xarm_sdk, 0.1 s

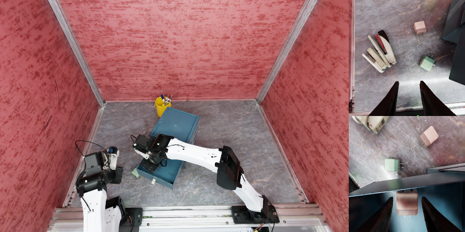R 208 161 111, 16 24 -96, 84 -54 1, 54. L 169 324 116, 52 -5 -85, -10 -100 0, 39. Camera -141 57 880, 65 -1 -76, -2 -100 0
right.set_servo_cartesian([207.7, 161.4, 111.1, 179.4, -16.8, 57.5])
right.set_gripper_position(506)
left.set_servo_cartesian([168.7, 323.8, 116.2, -179.7, -31.8, -5.7])
left.set_gripper_position(370)

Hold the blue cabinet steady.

right.set_servo_cartesian([201.3, 153.4, 153.7, 177.9, -18.3, 56.5])
right.set_gripper_position(515)
left.set_servo_cartesian([187.1, 317.0, 143.1, -179.6, -30.1, -4.6])
left.set_gripper_position(516)
